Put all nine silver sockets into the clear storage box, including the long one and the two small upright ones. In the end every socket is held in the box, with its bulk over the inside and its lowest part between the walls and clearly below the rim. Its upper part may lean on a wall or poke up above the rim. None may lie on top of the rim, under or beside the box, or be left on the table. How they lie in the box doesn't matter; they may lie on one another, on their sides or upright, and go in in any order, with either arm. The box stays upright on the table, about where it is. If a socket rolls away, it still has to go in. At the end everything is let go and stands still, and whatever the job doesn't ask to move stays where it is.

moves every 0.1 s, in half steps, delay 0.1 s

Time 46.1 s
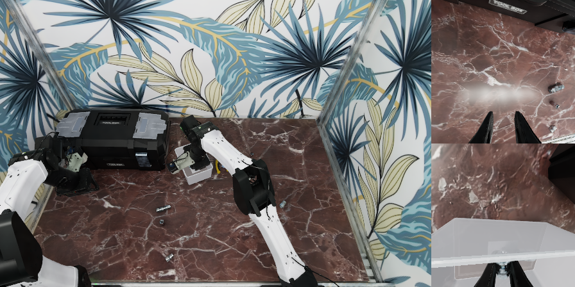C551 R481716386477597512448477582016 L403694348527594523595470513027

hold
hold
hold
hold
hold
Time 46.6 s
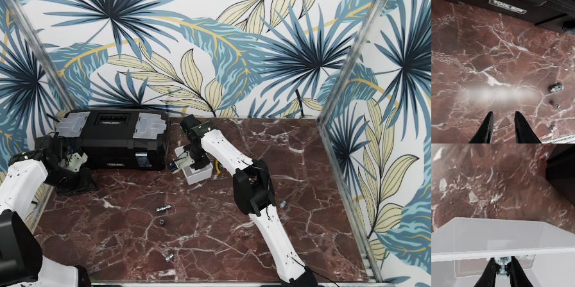C551 R481715386477597512448478582016 L403694348527594523595470513027

hold
R502502501500500500514
R502502501500500500511
R500502500500500500507
hold
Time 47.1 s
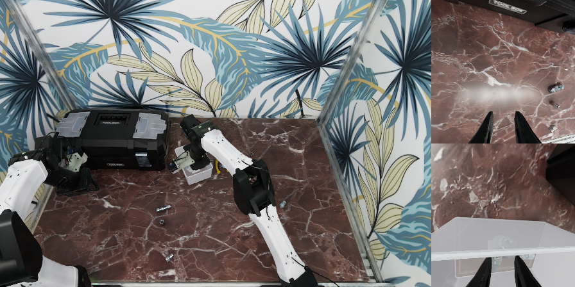C551 R481715386478597512448478582027 L403694348527594523595470513027

hold
hold
R500484500504502501500
R500468500508502503500
R502440501511504506500
R501406503516506508500
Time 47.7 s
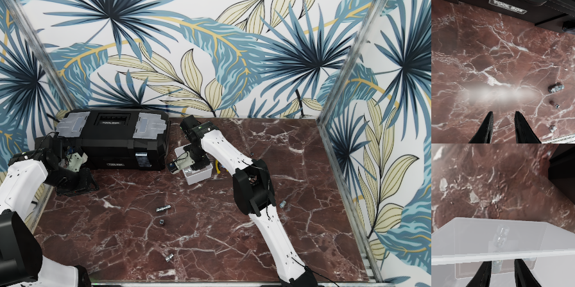C551 R482716385478597511448479583027 L403694348527594523595470513027

R497370503522508510511
R492356497524510510511
R482374473517510506507
R471396450508508501500
R459428429499506496500
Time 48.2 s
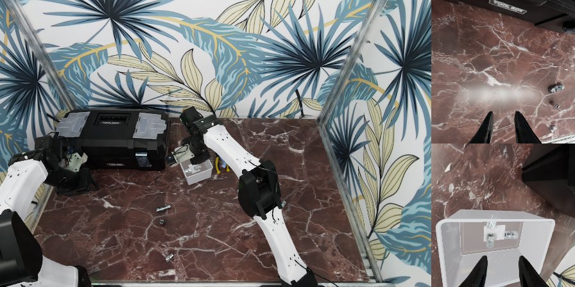C551 R479700383475595519451470582037 L403694348527594523595470513027

R458448420494508494500
R464470415491510490500
R469484417489512488500
R472496423490512486500
R469504424490512486500
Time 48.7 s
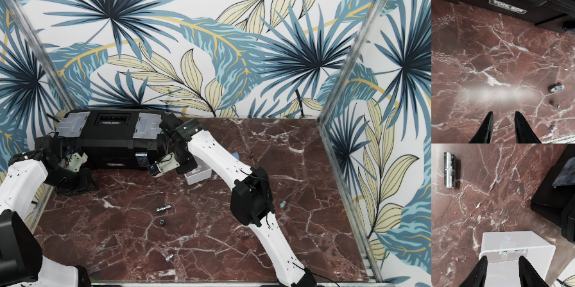C551 R470697368480597513451478584038 L403694348527594523595470513027

R470520426490512486500
R470538426489512483500
R472548429488512481500
R474554428488512481500
R476556430489512482500
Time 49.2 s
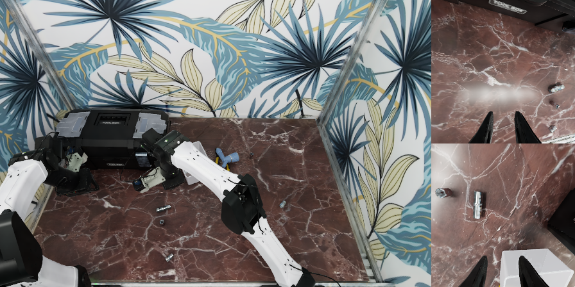C551 R462703354487599506452489587038 L403694348527594523595470513027

R474550434491512482500
R486536455494512485500
R492546468494510485500
R500546477496510486500
R500542483498508489500
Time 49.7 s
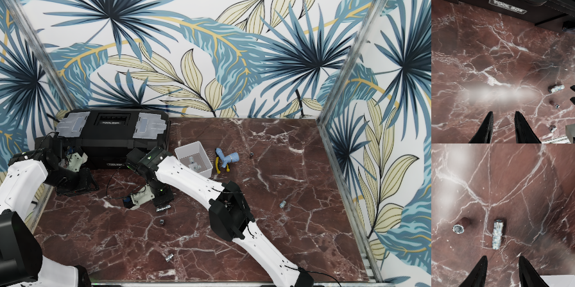C551 R457712345495600501456497590038 L403694348527594523595470513027

R499530485499506491500
R498530487501504492500
R499530491501502492500
R502532494501502492500
R502534494499500491500
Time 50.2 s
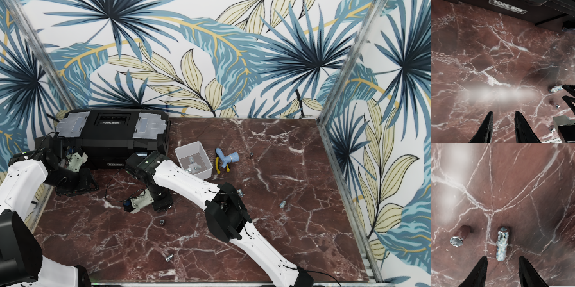C551 R457717343498600499457500590038 L403694348527594523595470513027

R502530494501500492500
R499524496
R499518497
R499520497
R501518496
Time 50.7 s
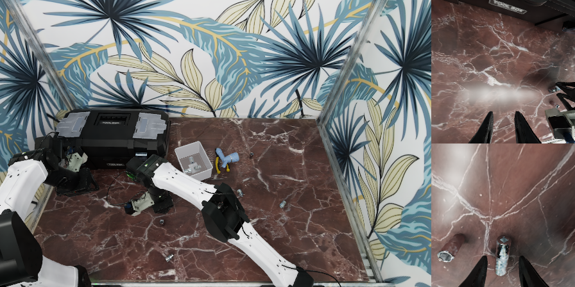C551 R457721343499600498457501590038 L403694348527594523595470513027

R502514494
R501508496
R504508495502500494500
R504508495500500494500
R504508495500500494500
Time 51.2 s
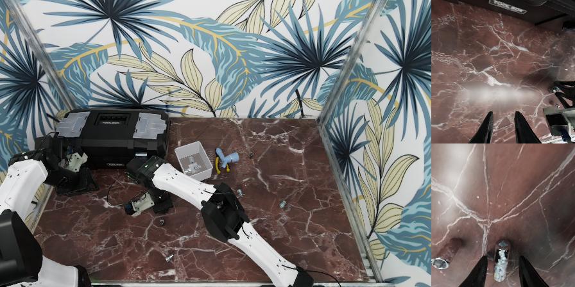C551 R457722344499600498457501590038 L403694348527594523595470513027

R504506495
R502498494
R501494496
R501494498
hold
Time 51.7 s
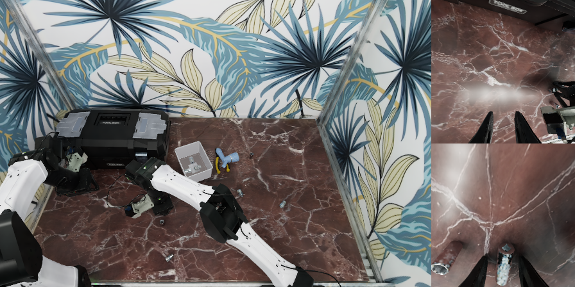C551 R457723343501600498457502590038 L403694348527594523595470513027

hold
hold
hold
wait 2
R499502502502500501473
R499502502502500501473
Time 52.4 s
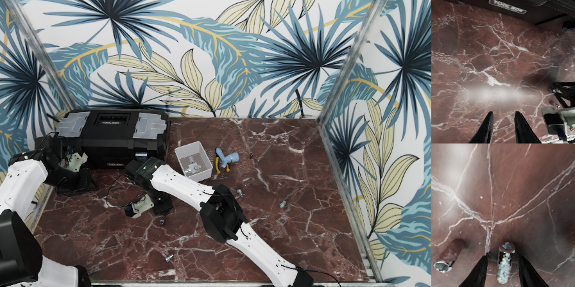C551 R457722343501600498457502590026 L403694348527594523595470513027

R500502500500500500484
R500502500500500500494
R500502500500500500494
R500502500500500500494
R500484500501502503504
R500468500
R502442505504502508500
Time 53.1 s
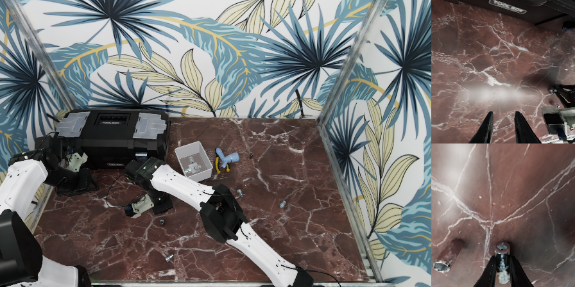C551 R457722343501600499458502591017 L403694348527594523595470513027

R506416513508502513500
R515398531511504517500
R522382548512504519500
R528388565514504522500
R540402575512504519500
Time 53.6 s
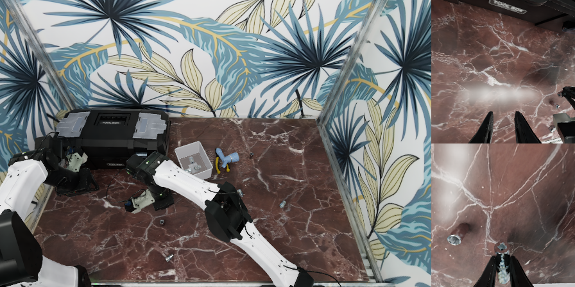C551 R460712348496600503461496592017 L403694348527594523595470513027

R542412574512502519500
R540416569512500519500
R535416565514498520500
R533416564516496520500
R528416565517496523500
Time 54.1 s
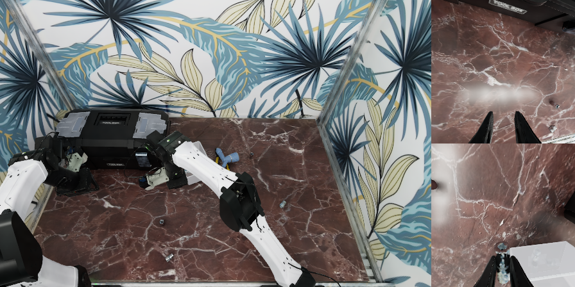C551 R470704363491599509466489593017 L403694348527594523595470513027

R530416567519496524500
R531418570519496524500
R532420572521496524500
R533428575521496524500
R533432577523496525500
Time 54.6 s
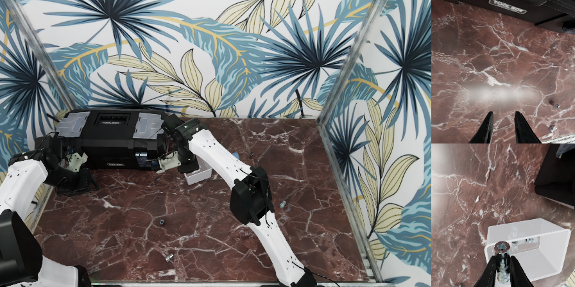C551 R477698374484597516468480593017 L403694348527594523595470513027

R528456571520496522500
R524478565517496519500
R509506548510496514500
R499524534502496511500
R489536519499494510500
